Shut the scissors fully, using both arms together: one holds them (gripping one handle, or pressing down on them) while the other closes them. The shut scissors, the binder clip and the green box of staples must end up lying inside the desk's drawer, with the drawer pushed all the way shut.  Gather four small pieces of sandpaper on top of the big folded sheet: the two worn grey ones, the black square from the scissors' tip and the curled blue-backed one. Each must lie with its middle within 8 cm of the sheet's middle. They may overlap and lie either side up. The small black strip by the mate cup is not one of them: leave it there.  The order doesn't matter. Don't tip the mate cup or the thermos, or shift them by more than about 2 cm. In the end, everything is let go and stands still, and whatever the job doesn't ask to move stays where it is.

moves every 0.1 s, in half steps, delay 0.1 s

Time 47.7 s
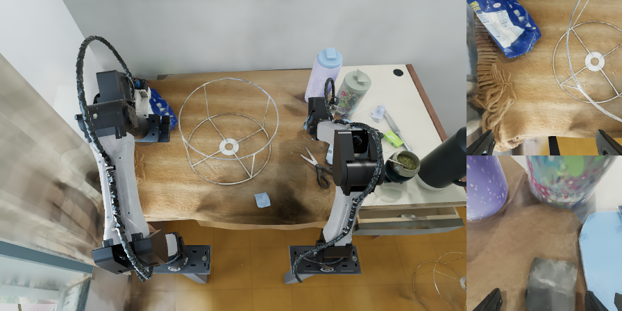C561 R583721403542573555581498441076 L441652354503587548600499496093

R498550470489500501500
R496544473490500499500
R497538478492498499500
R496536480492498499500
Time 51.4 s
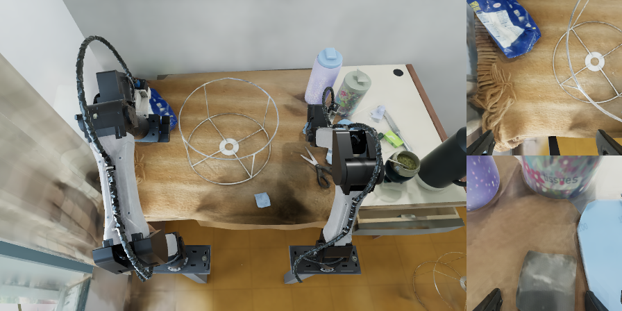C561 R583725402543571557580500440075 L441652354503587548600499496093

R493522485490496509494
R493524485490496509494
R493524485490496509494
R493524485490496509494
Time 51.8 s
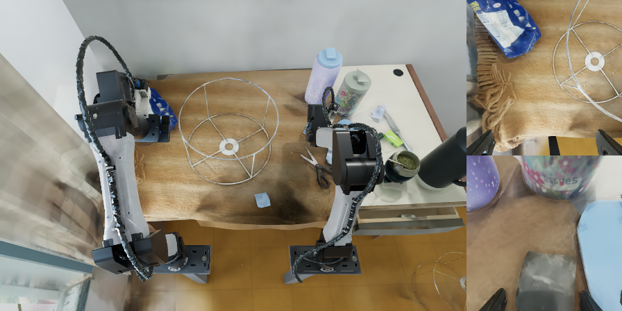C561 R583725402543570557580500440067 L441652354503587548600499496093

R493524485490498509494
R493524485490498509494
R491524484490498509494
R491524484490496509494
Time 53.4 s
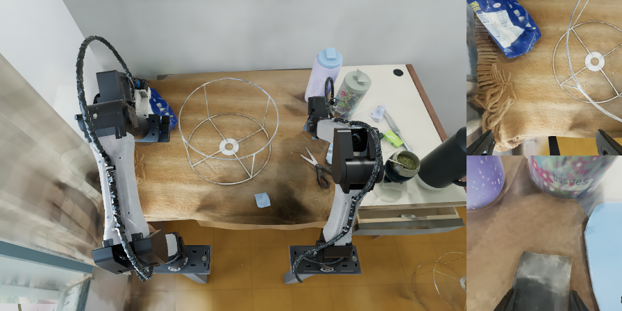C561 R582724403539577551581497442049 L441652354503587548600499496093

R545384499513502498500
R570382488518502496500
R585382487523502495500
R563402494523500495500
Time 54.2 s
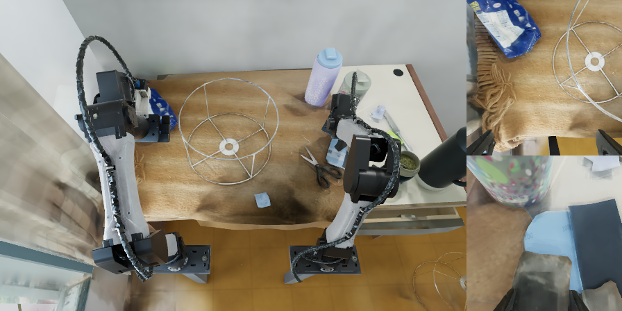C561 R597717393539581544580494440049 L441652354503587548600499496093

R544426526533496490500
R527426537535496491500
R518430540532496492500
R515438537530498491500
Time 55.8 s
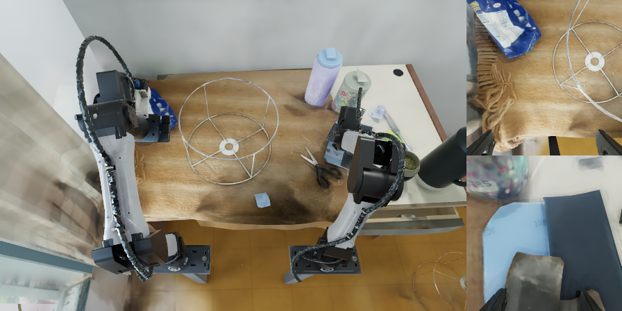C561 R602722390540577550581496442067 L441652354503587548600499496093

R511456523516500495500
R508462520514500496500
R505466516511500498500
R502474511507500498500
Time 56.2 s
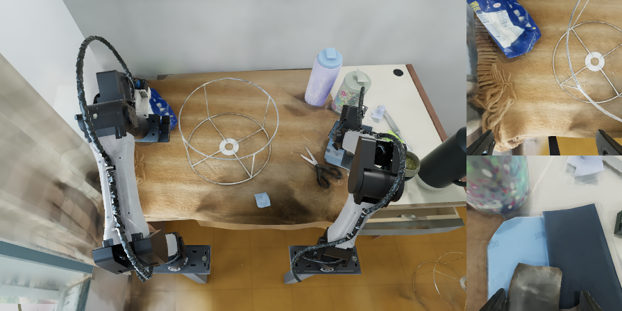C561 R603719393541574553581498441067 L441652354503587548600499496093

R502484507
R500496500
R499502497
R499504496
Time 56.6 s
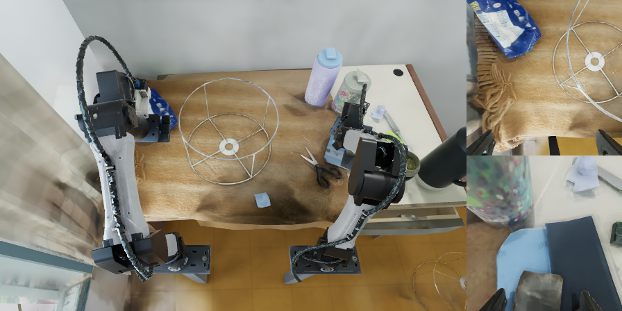C561 R604716394542572556581499441067 L441652354503587548600499496093

R499504496
R499506496
R499504496
R499504496
R499504496
R499504497
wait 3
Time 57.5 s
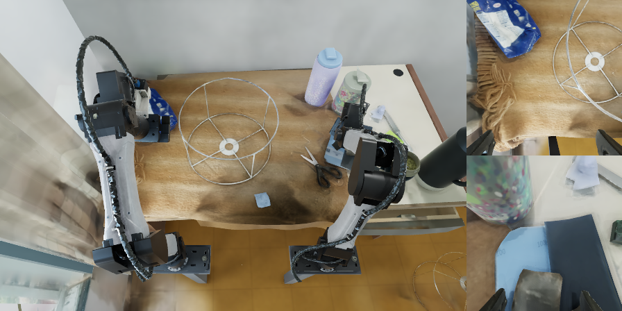C561 R604716394542572555581499441067 L441652354503587548600499496093

R477498481500492500500
R455492465497484501500
R433490447497476501500
R421490447497470501500
R414498447495468502500
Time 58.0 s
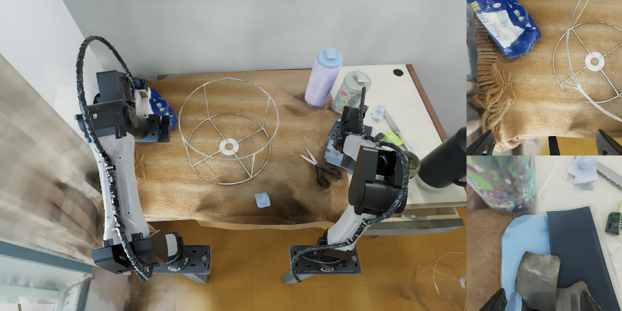C561 R599713388539572558584499446067 L441652354503587548600499496093

R414502447493468502500
R416506444491468501500
R416506442491470501500
R417508440490470503500
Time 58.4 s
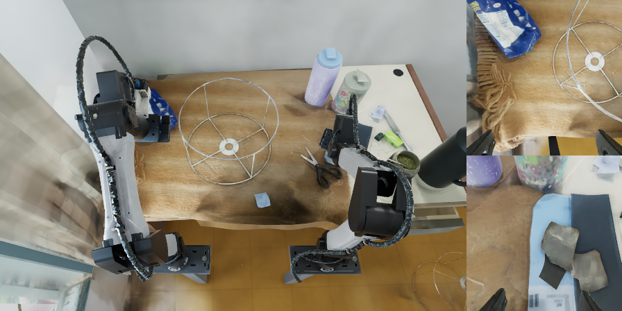C561 R587710380530572563591498459067 L441652354503587548600499496093

R418508438490468503500
R420512437489468502500
R419514434489468502500
R417516433487468502500
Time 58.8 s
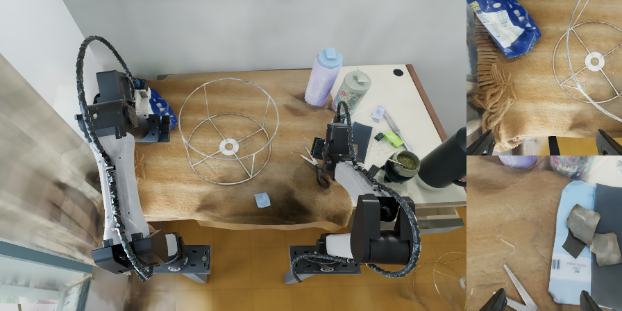C561 R576707372520572566596499473067 L441652354503587548600499496093

R420518432487470502500
R422518433487474502500
R422520431485476499500
R425522430485480499500
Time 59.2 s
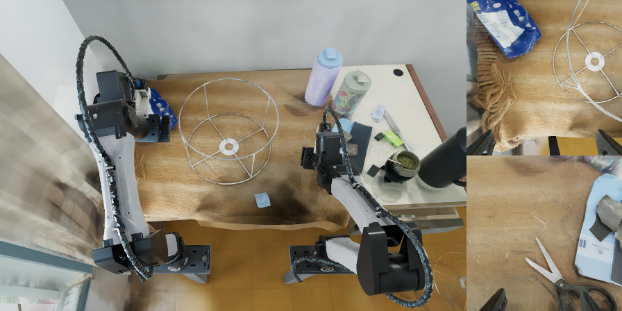C561 R563705364509573568599499489067 L441652354503587548600499496093

R431524430485484499500
R438524428485488499500
R442524429486490497500
R444524430488490498500
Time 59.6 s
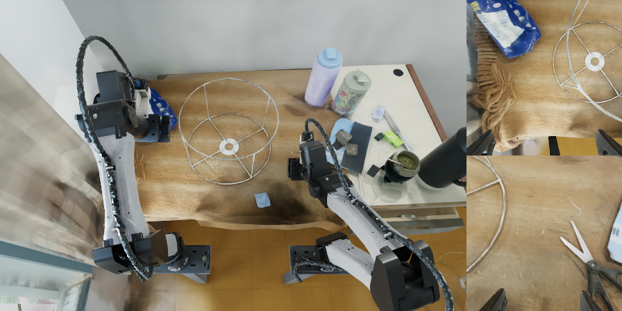C561 R551704356499574567600499502067 L441652354503587548600499496093

R445526432488490498500
R447526433487490495500
R446528435487490495500
R448530436489492494500
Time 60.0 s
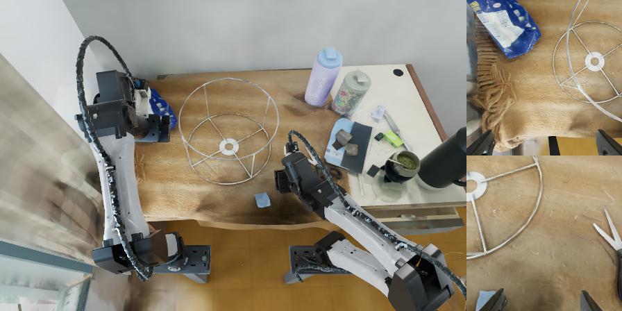C561 R537704345490576564599500516067 L441652354503587548600499496093

R451526441493492496500
R454538448493494496500
R464548458493496496500
R472556465494498494500
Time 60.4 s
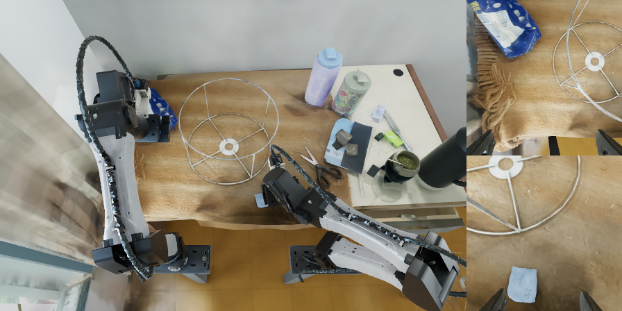C561 R527705336483578561597500526067 L441652354503587548600499496093

R478550471496500494500
R484534484
R491532495
R500536500503506499500
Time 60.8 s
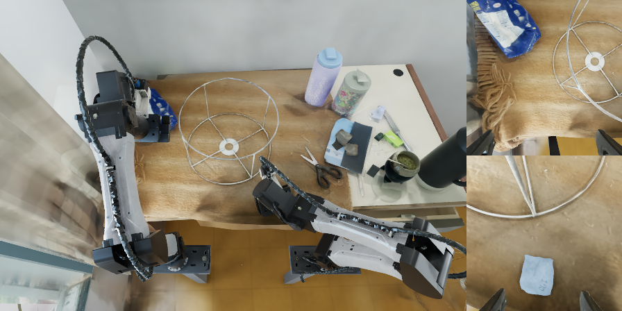C561 R522711331482580557595499531067 L441652354503587548600499496093

R503540499
R503536499
R500532500
R500530500
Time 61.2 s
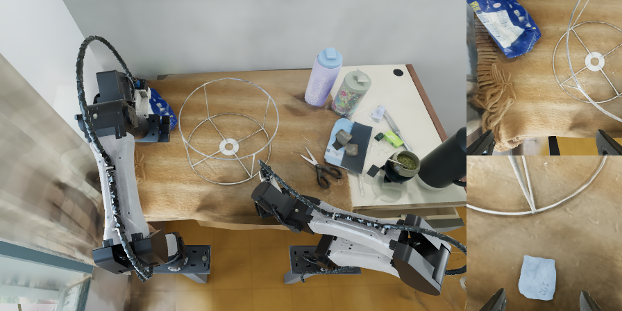C561 R521715331483580557595499530067 L441652354503587548600499496093

R501532498
R501530496
R503524497
R505520498
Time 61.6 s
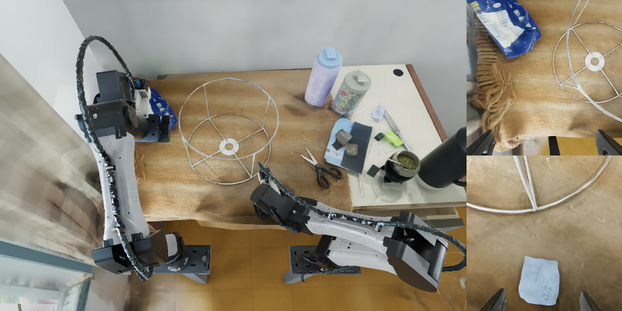C561 R521717330482580557595500530067 L441652354503587548600499496093

R506516500
R507518498
R510518497
R510518497499504496500
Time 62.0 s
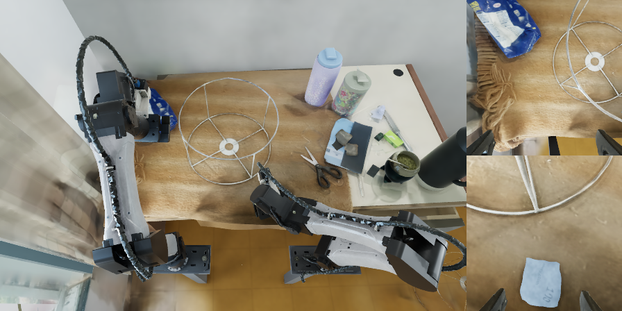C561 R520717331482579558596500530067 L441652354503587548600499496093

R508514496
R504508499
hold
hold
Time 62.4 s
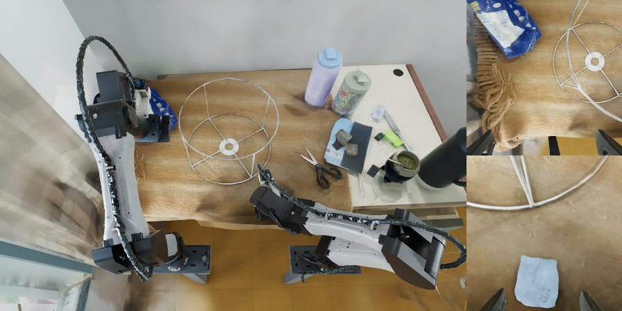C561 R521719330484580558596499528067 L441652354503587548600499496093

hold
hold
R496504501499504497500
R489508502499510497500
R484506505500514500500
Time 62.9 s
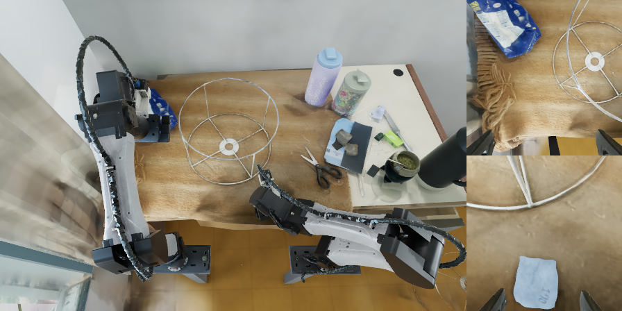C561 R521720330485580558596499527067 L441652354503587548600499496093

R477496511502516505500
R478494516506512508500
R480500514506508508500
R485502512504504506500
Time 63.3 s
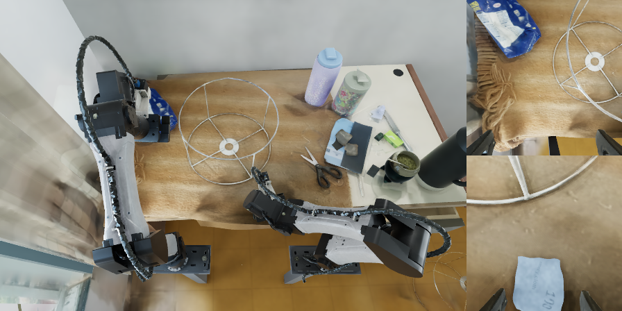C561 R521724330490581558597496522067 L441652354503587548600499496093

R489504507502502505500
R495508502
R498514499
R501518496
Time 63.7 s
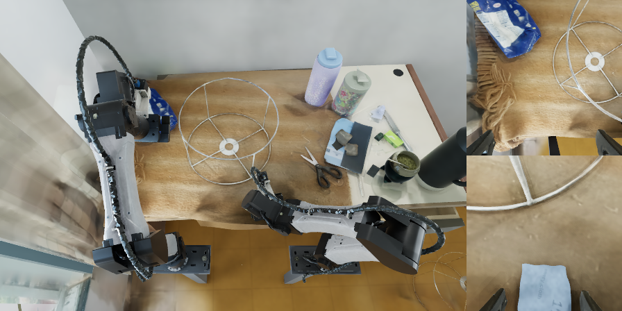C561 R519725331489580559598498520067 L441652354503587548600499496093

R499518496
R504518493499500497495
R507518492498500495495
R508520488494498494494
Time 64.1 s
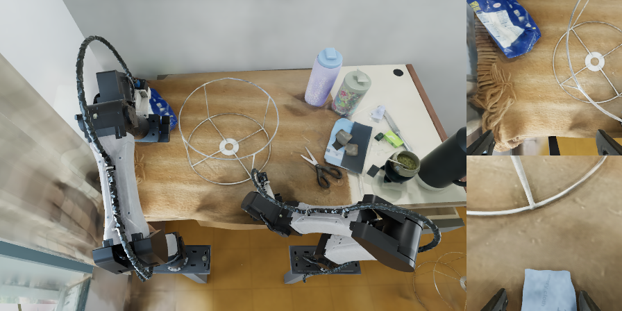C561 R518725332488578562598500519066 L441652354503587548600499496093

R511520487491498495494
R512520485491498495494
R512520485491498495494
R512520483489498494494
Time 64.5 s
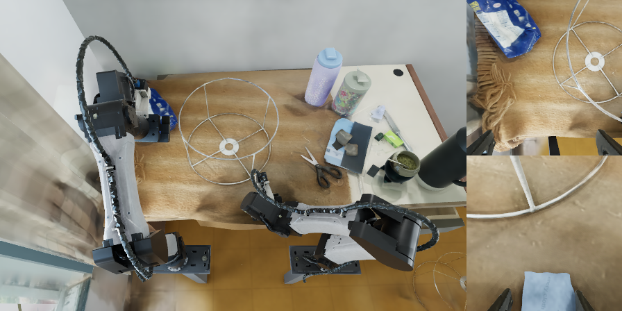C561 R518725332488577563598500519056 L441652354503587548600499496093

R510520482489496494494
R510518484489496494494
R509516486491496495494
R509516486491496495494
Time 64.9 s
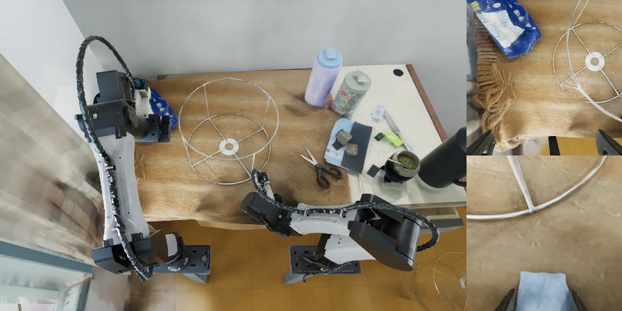C561 R518725333488576564598500518048 L441652354503587548600499496093

R509516486491496495494
R509516486491496495494
R509516486491496495495
R497476501491496495495
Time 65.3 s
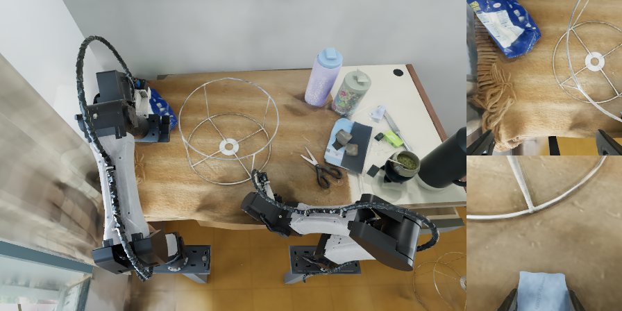C561 R518725333488576564598500518045 L441652354503587548600499496093

R485436518491496495507
R496408518491498495500
R508388520498502499500
R555392517501514498500
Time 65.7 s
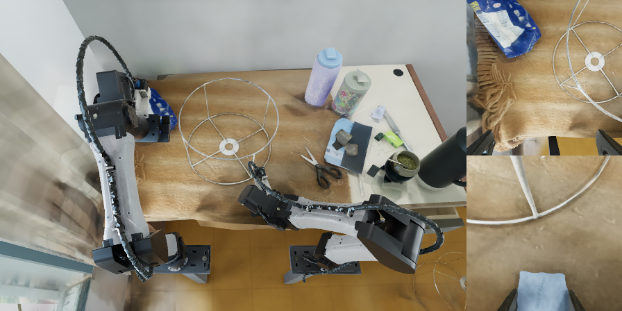C561 R517721333490580559598498519045 L441652354503587548600499496093

R593402517499526496500
R605426528500526494500
R594444534501520496500
R584458539501512496500
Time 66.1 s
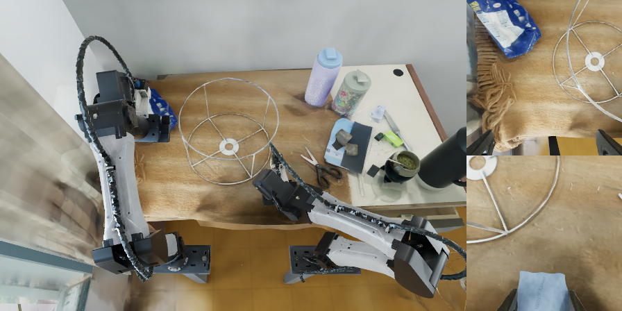C561 R530707337498581559600499505045 L441652354503587548600499496093

R555462536
R550462540506506500500
R549460549508510501500
R560456559510518501500
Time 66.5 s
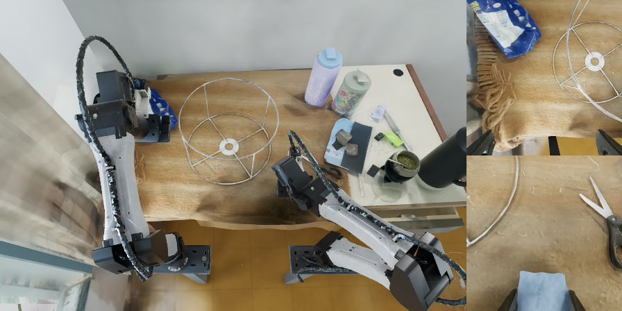C561 R542706341506583556600496495045 L441652354503587548600499496093

R542454555512514502500
R541456559514512503500
R547458565516512503500
R561456574516518503500
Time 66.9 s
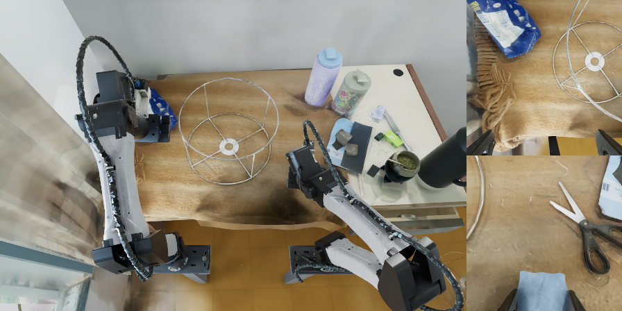C561 R552706346513584553599495484045 L441652354503587548600499496093

R544452568518512504500
R543450572518510502500
R550452576520510503500
R564452583519514500500
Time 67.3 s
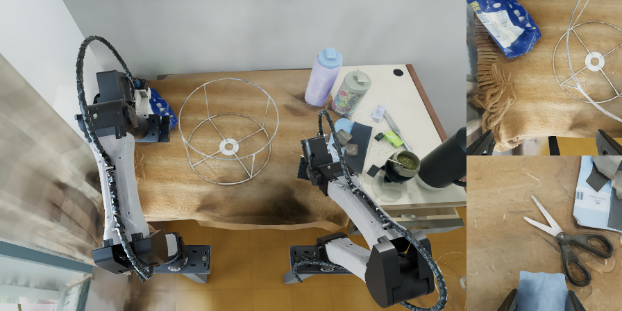C561 R561706351517585551597496474045 L441652354503587548600499496093

R549454572519508500500
R548452576522508499500
R556452578522512499500
R570452585520516496500
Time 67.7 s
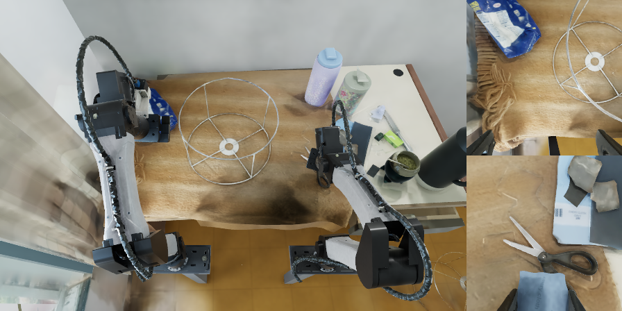C561 R571706358521585548593497464045 L441652354503587548600499496093

R554452571520512496500
R556452572520512496500
R561456574518516496500
R579458584518522496500
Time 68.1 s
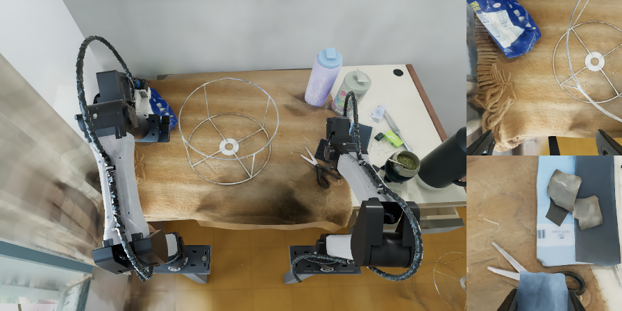C561 R580705365526585547590497456045 L441652354503587548600499496093

R561458570519516494500
R561458568519518494500
R569458570519522494500
R586460582518528491500
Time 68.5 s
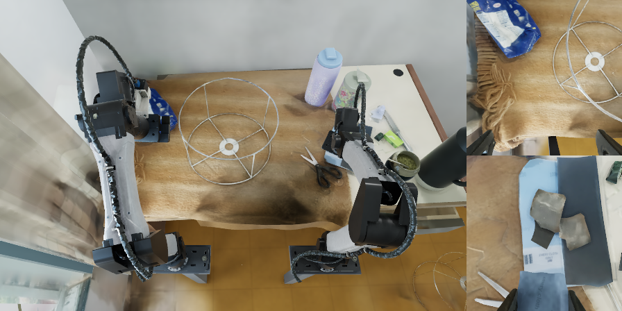C561 R587706371529585544586497449045 L441652354503587548600499496093

R571460565518522491500
R570466562518520491500
R575468564518518491500
R590474576516520491500
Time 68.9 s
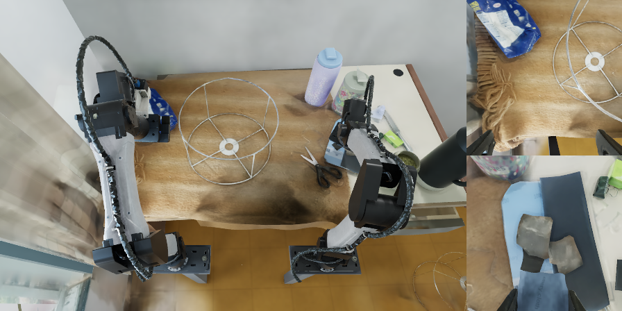C561 R596707379534585541580497440045 L441652354503587548600499496093

R573472563516516491500
R567482557516520491500
R560490552516522491500
R565498556515526488500
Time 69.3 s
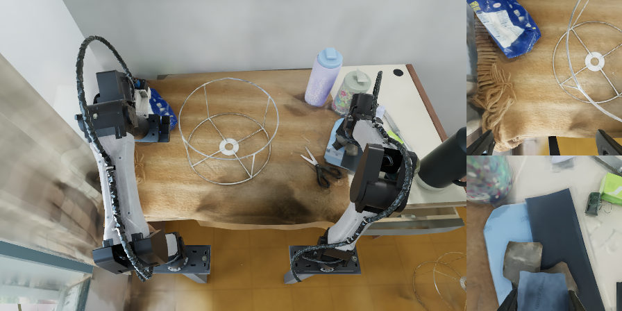C561 R604710384536585539576497435045 L441652354503587548600499496093

R565496552515526488500
R553480542517520489500
R543474536517514489500
R538476532517510489500
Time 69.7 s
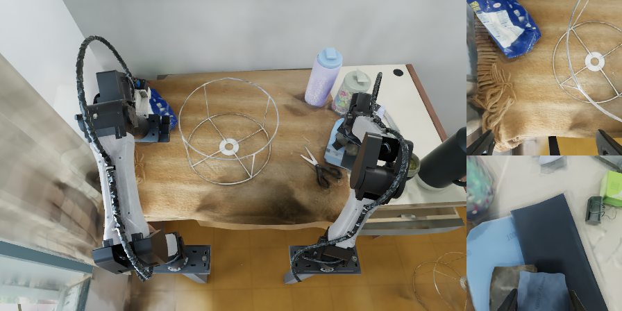C561 R609717389540585535570496428045 L441652354503587548600499496093

R536482531517508489500
R533486528514506490500
R532486524514506490500
R531490521512506489500
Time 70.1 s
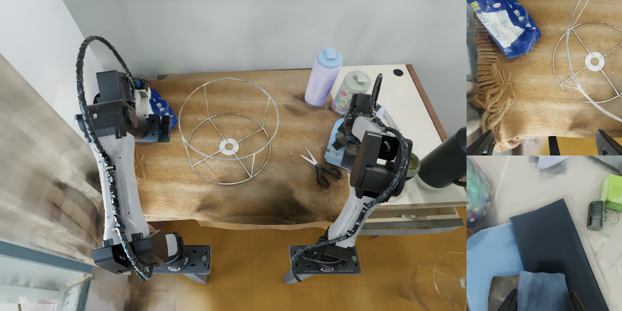C561 R610718390541584536569498427045 L441652354503587548600499496093

R530496519510506491500
R528500516510506491500
R527492514510506491517
R527486514510506491517
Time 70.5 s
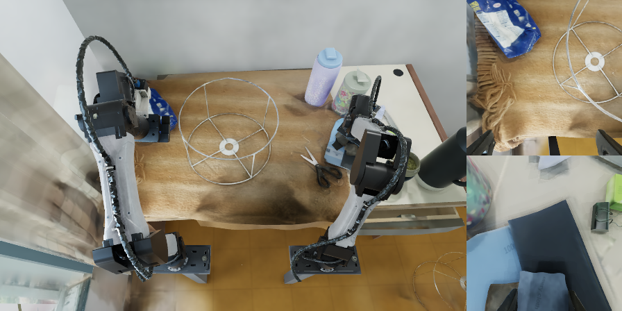C561 R611721391541583537569498427048 L441652354503587548600499496093

R526478515510506491511
R526478515510506491500
R527478514510506491500
R527478514510506491500
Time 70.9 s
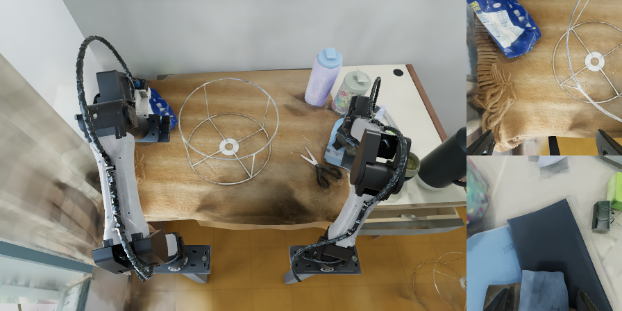C561 R611721391541583537569498427062 L441652354503587548600499496093

R523482512507504492500
R516484510504502495500
R508488509
R503490510
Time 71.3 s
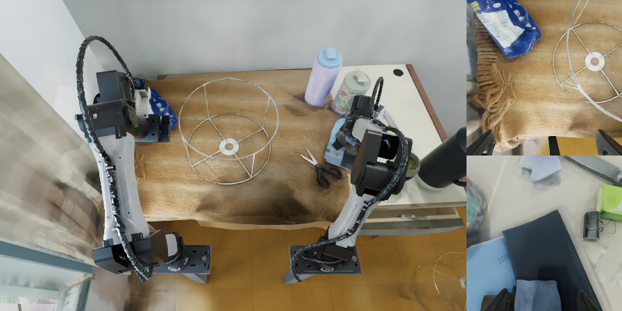C561 R613720392545581538567498425062 L441652354503587548600499496093

R502492507
R499496504
hold
hold
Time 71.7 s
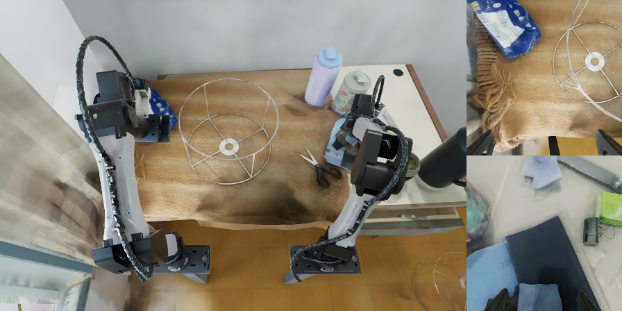C561 R614718393546580539566498425062 L441652354503587548600499496093

hold
R496470494
R494440492
R474418459500504506500
R453404427502510513500
R441410408504514518500
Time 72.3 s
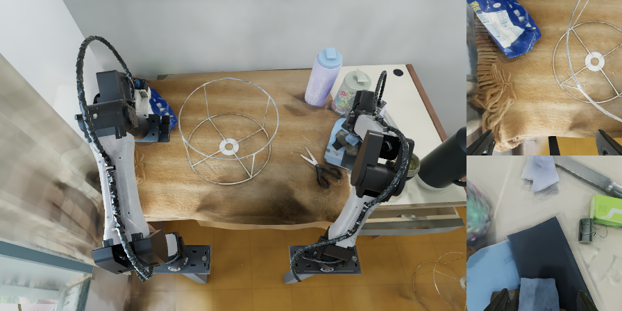C561 R614713391545581537566498425062 L441652354503587548600499496093

R435440401501516522500
R430476402496514524500
R443502425493510521500
R450502424495510521500
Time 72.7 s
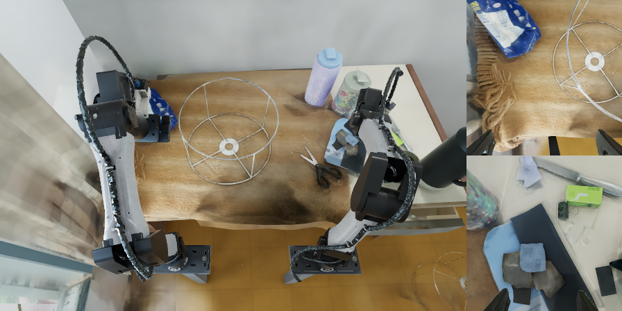C561 R607700379543582537560504420062 L441652354503587548600499496093

R456494419497510522500
R453488403498512525500
R464488397499514527500
R474496392498516531500
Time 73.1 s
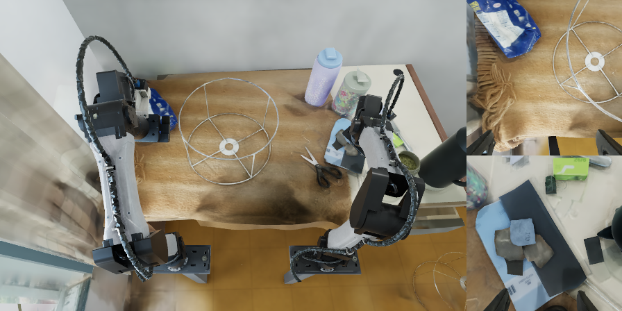C561 R602698369539586534556508417062 L441652354503587548600499496093

R484508387495518534500
R492518389495518534500
R494522394495516534500
R497526398495514534500
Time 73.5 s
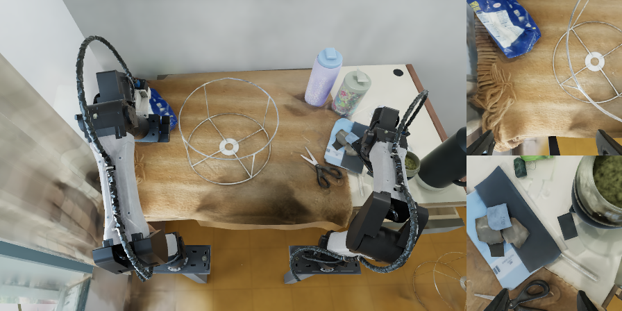C561 R604697354532590530545514411062 L441652354503587548600499496093

R489520428495506526500
R489524433497504527500
R494528430497502527500
R506534415498508531500
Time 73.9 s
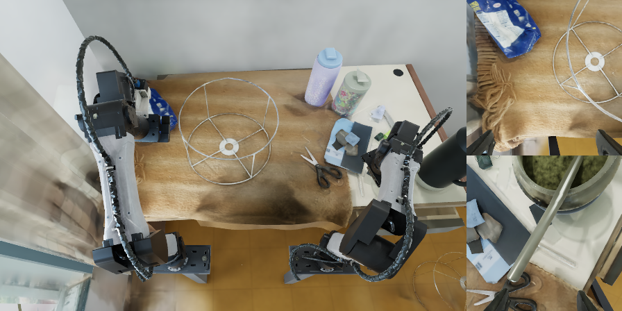C561 R608700342524594526534517408062 L441652354503587548600499496093

R494524439499502523500
R493528447502500524500
R497534448505500523500
R511542432505508527500
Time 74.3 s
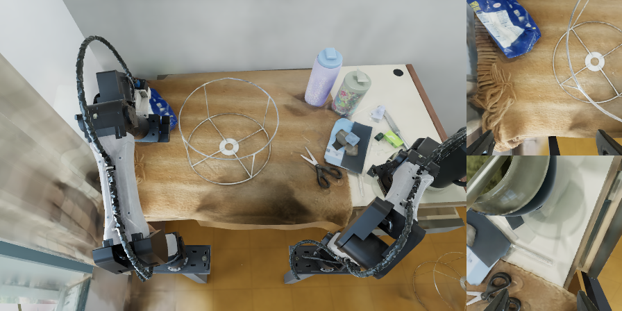C561 R613703332517596524526519405062 L441652354503587548600499496093

R499534453505502523500
R498540463507500523500
R502546463509502524500
R515556450509508529500
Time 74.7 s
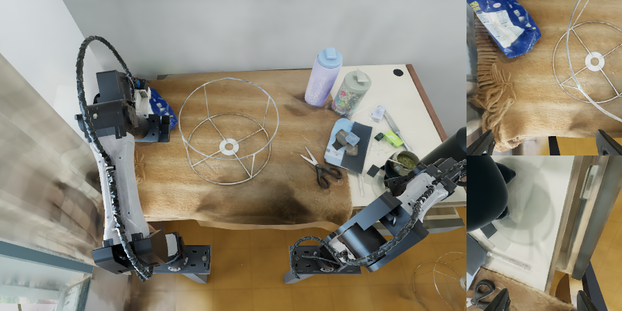C561 R619708323511597523517521404062 L441652354503587548600499496093

R505542468507504522500
R501542479509500518500
R503538484512500515500
R508546477512504515500
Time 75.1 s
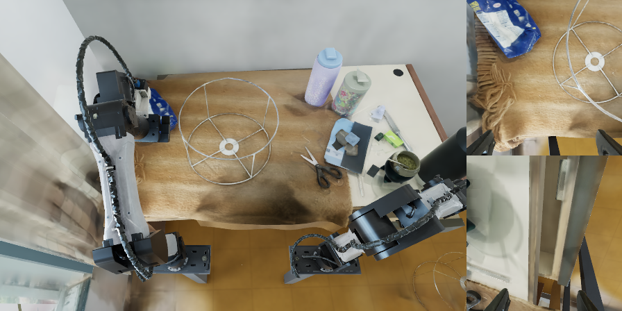C561 R623715315503597523508523403062 L441652354503587548600499496093

R505544479510504514500
R494526494509498510500
R486524504510496508500
R480524508508496507500
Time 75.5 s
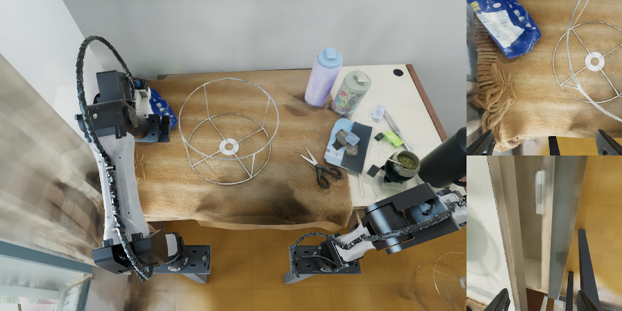C561 R628721311501597525503525403062 L441652354503587548600499496093

R478530507508496507500
R477530505506498508500
R479526505506498506500
R479524505506498506500
